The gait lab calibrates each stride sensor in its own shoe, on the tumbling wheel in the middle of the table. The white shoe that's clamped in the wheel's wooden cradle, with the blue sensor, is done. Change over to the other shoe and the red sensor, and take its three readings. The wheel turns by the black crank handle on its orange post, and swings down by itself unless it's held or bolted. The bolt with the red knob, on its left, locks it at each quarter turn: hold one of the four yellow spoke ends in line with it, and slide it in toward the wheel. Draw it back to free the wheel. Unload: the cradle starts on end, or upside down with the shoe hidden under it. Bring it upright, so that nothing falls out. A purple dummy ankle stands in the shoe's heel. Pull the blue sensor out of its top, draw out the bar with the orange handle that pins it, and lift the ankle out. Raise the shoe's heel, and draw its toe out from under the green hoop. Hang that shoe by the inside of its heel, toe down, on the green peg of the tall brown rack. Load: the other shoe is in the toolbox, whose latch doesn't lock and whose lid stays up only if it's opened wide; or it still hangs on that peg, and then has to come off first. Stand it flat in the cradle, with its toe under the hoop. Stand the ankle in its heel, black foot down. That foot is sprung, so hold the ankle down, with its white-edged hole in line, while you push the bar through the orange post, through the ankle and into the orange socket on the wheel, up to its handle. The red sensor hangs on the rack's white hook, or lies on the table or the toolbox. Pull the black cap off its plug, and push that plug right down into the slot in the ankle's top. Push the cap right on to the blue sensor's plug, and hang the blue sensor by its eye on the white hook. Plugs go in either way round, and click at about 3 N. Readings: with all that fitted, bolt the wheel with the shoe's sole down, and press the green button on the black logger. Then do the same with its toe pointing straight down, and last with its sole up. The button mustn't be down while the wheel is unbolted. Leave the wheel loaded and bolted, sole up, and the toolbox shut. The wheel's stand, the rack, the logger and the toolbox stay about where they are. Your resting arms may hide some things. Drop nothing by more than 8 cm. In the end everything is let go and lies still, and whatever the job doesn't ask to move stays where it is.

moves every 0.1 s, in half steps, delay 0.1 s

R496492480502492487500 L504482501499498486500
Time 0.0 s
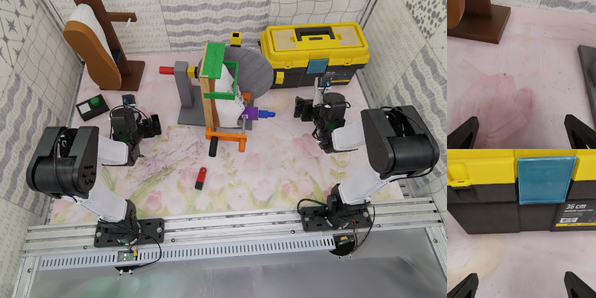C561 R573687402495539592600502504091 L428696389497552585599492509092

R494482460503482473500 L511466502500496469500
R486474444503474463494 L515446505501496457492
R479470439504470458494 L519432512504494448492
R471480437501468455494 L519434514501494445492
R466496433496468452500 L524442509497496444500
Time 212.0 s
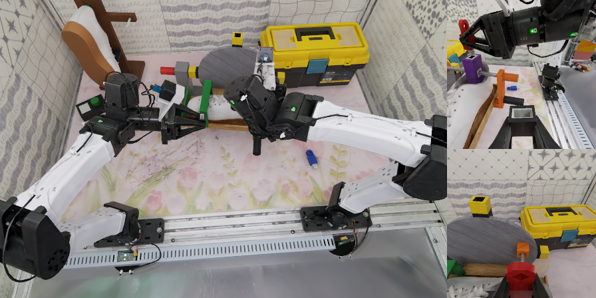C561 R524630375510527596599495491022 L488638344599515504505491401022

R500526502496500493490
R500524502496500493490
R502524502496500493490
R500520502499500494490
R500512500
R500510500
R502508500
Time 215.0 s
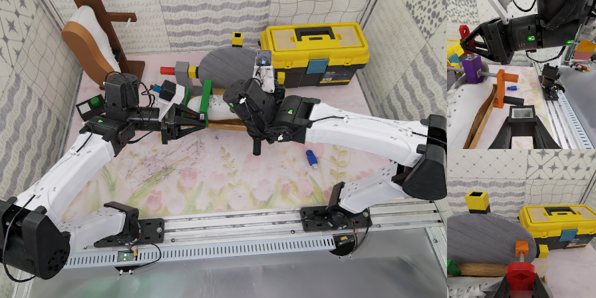C561 R525632375511526596599493490022 L488638344599515504505491401022

R498508502
R498508500
R498508500
R498508502
R498508502
R498508502
R500504500498500498490
R500498502500500500490
hold
R500496502
R498502502
R498508502497500496490
R498508502
R498508502
R498508502
R498508502
R498508502
R498508502
R498508502
R498508502
R498508502
R498502502500500498490
R500498502500500500490
R500498502
R500496502
R498502502
R498508502497500496490
R498508502
R498508502
R498508502
R498508502
R498508502
R498508502
R498508502
R498508502
R498508502
R500502502500500498490
R500498502500500500490
R500498502
R500496502
R500502502
R498508502497500496490
R498508502
R498508502
R498508502
R498508502
R498508502
R498508502
R498508502
R498508502
R498508502
R500504502500500498490
R500498500500500500490
hold
R500496502
R500502502
R500508502497500496490
R500510502
R500508502
R500508502
R500508502
R500508502
R500508502
R500508502
R500508502
R500508502
R500504502500500498490
R500498502500500500490
R500496502
hold
R498502502
R498508502497500496490
R498508502
R498508502
R498508502
R498508502
R498508502
R498508502
R498508502
R498508502
R498508502
R500502502500500498490
R500498502500500500490
R500496502
R500496502
R500502502
R500508502500500498490
R500508502
R500508502
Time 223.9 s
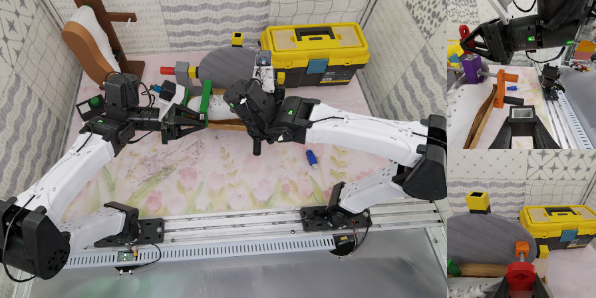C561 R525632375511526596599493491022 L488638344599515504505491401022

R500508502
R500508502
R500508502
R500508502
R500508502
R500508502
R500508502
R500502502
R500498502500500500490
R500496502
R500496502
R500502502
R500508502499500496490
R500508502
R498508502
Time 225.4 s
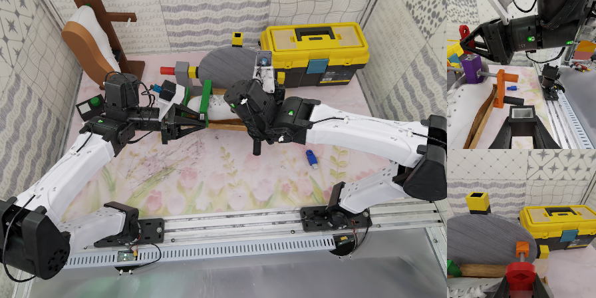C561 R525632375511526596599494491022 L488638344599515504505491401022

R498508502
R500508502
R500508502
R500508502
R500508502
R500508502
R500508502
R500502502500500498490
R500498502500500500490
hold
R500498502
R500504502
R500508502499500496490
R500510502
R500508502
R500508502
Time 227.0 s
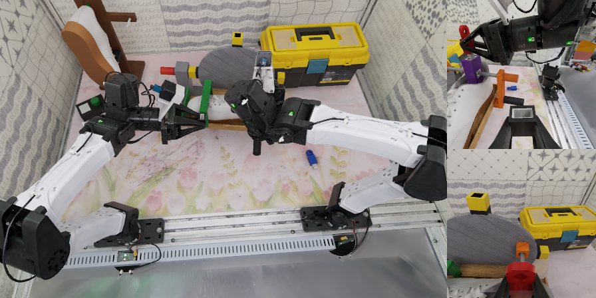C561 R524632375510525596599494491022 L488638344599515504505491401022

R500508502
R500508502
R500508502
R500508502
R500508502
R500510502
R500502502500500500490
R500496502
R503496504500502500490
R506494507
R506494507
R505494505
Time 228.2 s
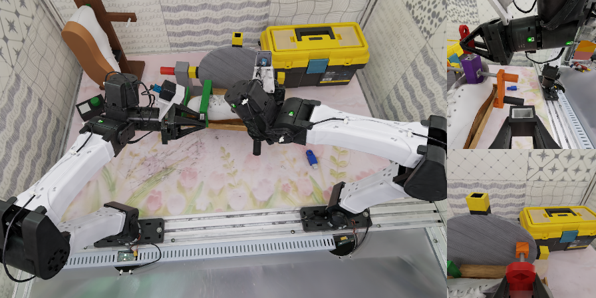C561 R525632375511525596599494491022 L488638344599515504505491401022

R501498504
R501504504500502498490
R501508504
R499512504497502496490
R499512504
R501512504
R501512504
R501512504
R499512504
R501512504
R501512504
R499512504
R500506502500500498490
R500500502
R500496500500500502490
R502490500
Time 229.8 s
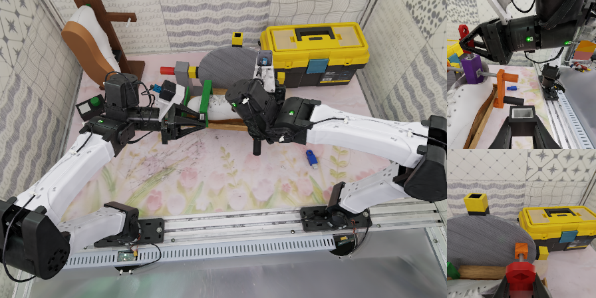C561 R525632376511525596599494490022 L488638344599515504505491401022

R502490500
R502490500
R502490502
R505490503501502504490
R505490503
R505490503
R502490502
R501480504508504509490
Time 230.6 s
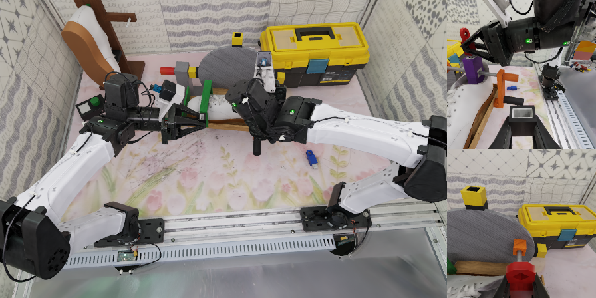C561 R526634376511528596599490492022 L488638344599515504505491401022

R501478504508504509490
R501478504508504509490
R501480504508504509490
R500480502507504507490
R502484502505504505490
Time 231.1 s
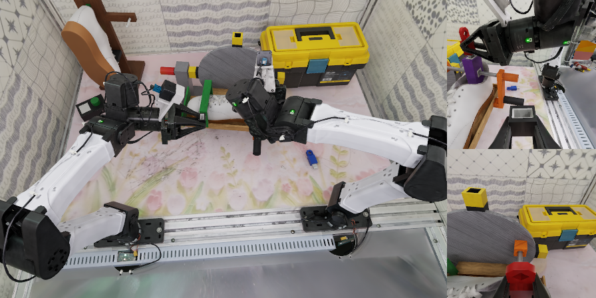C561 R525633376511527596599492491022 L488638344599515504505491401022

R502488502
R500490500
R500492500
R500496500
hold
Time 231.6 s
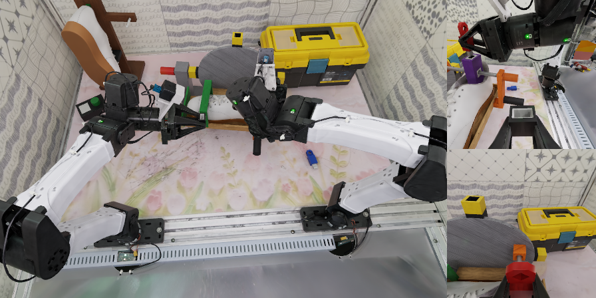C561 R526631376512525596599494489022 L488638344599515504505491401022

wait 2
R498506500
R498512500497500496490
R498516500497500495490
R496520501496500493490
R496520501496498493490
R496520501496498493490
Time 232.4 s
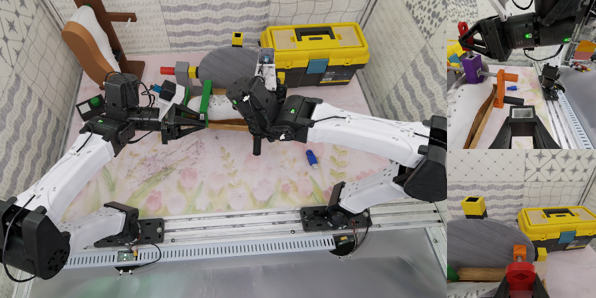C561 R526631376512525596599494489022 L488638344599515504505491401022

R498518500496498493490
R498518500496500493490
R498518500496500493490
R498518500496500493490
R500514498499498494490
R502512498
R500508498
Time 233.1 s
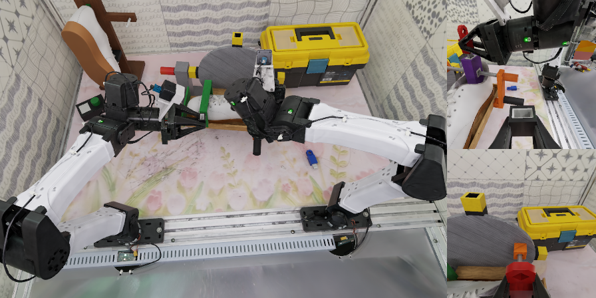C561 R525633376512526596599492489022 L488638344599515504505491401022

hold
R498496500
R500496500
R500496500
hold
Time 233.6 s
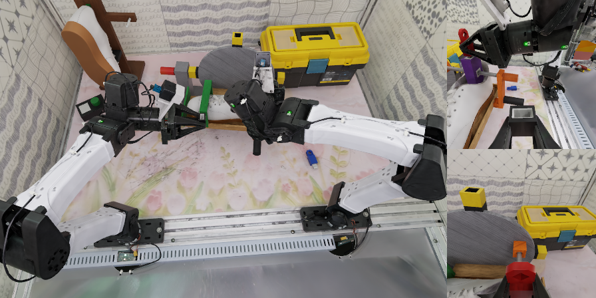C561 R525634376512526596599490490022 L488638344599515504505491401022

hold
hold
R500510498498500498490
R498520498495498495490
R500520498495498495490
R498526498493498493490
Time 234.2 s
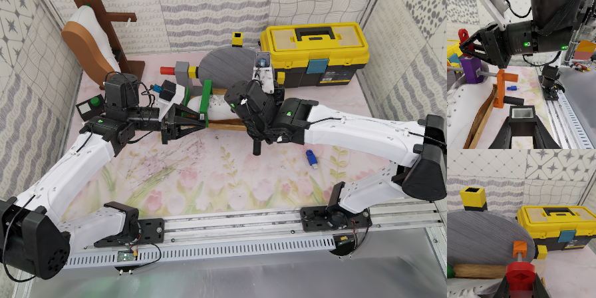C561 R525634376512525596599490490022 L488638344599515504505491401022

R495532497493496493490
R495536497490496492490
R495536497490496492490
R495536497490494490490
R495542497490494490490
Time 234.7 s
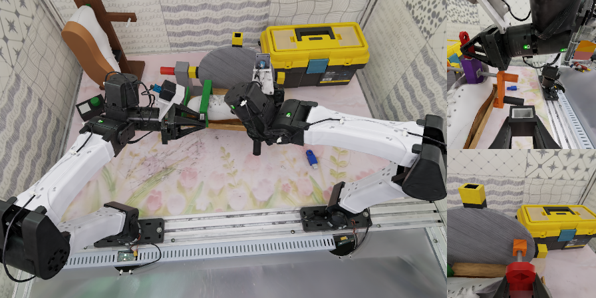C561 R525635376512526596599490490022 L488638344599515504505491401022

R495548497487494488490
R493550495487492484490
R493550495485492485490
R493548495485492485490
R495548497484492483490
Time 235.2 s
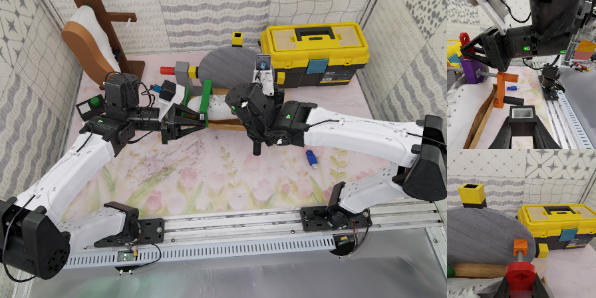C561 R525636376512525596599492490022 L488638344599515504505491401022

R495548495484492483490
R493548495485492485490
R493548495484492483490
R495544495487494484490
R495544495487494484490
R498522498493496493490
R500500500500500500490
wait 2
R500502500498498498514
R500504500498498498505
hold
R500492500502502502495
R500490500
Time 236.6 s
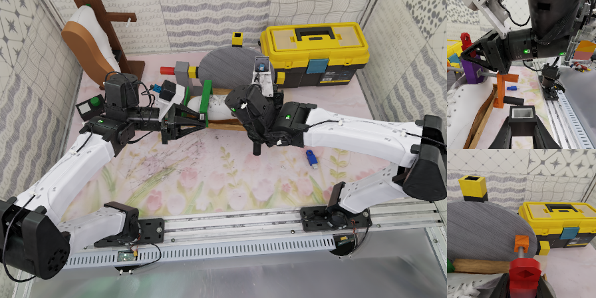C561 R525638376511527596599490492027 L488638344599515504505491401022

R502490502
R502490502
R502490502502502502525
R502490502502502502525
R500490502502502502513
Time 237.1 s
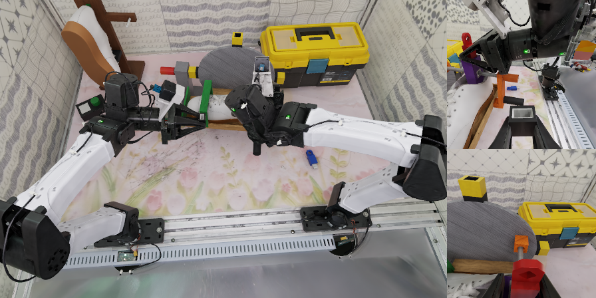C561 R525638376511527596599490491043 L488638344599515504505491401022

R500490502
R498488502
R500490502
R500492502
R500496500
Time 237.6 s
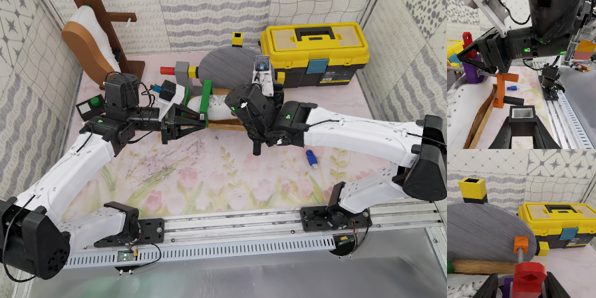C561 R525637376511526596599490491050 L488638344599515504505491401022

hold
hold
R495484475
R492470449
R491466435
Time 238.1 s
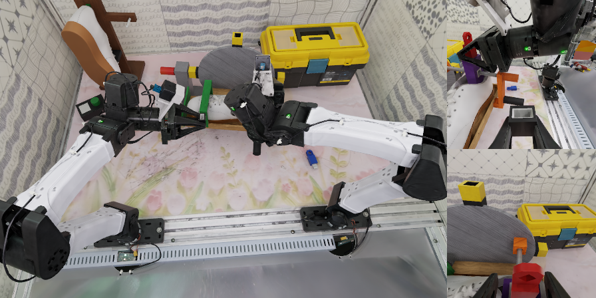C561 R525635375511526596599491491050 L488638344599515504505491401022

R528494437487500497500
R566526446473502489500
R566534462475502487500
R572536465467498490500
R577542468462496493500
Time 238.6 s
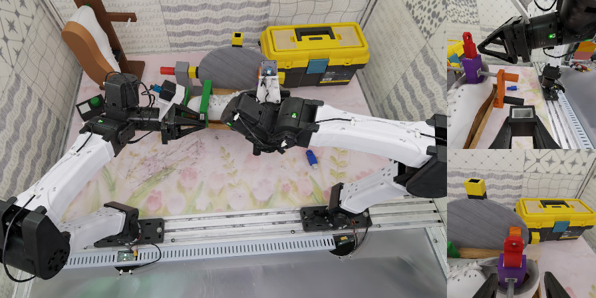C561 R528633366512532594599490491050 L488638344599515504505491401022

R574542471462494495500
R580554471456494493500
R579568468449492488500
R561568471454492487500
R563570469450488486500
